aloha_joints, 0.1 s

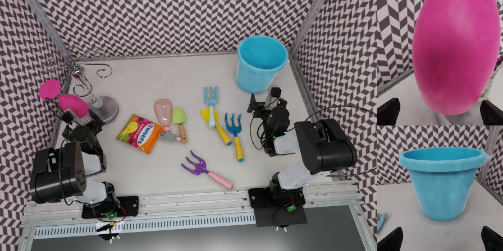R joints 3 88 13 69 8 2, 373 -308 124, 99 -8 -13, -9 -100 -2, 93. L joints 14 82 7 66 -15 -14, 321 425 115, 87 47 -17, 50 -85 19, 93. Camera -154 23 874, 48 -2 -88, -6 -100 -1
[0.237, 1.433, 0.125, 1.154, -0.263, -0.238, 1.00, 0.047, 1.541, 0.226, 1.198, 0.132, 0.036, 1.00]

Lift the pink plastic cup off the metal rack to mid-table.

[0.257, 1.579, 0.157, 1.378, -0.228, -0.205, 1.00, 0.047, 1.541, 0.226, 1.198, 0.132, 0.036, 1.00]
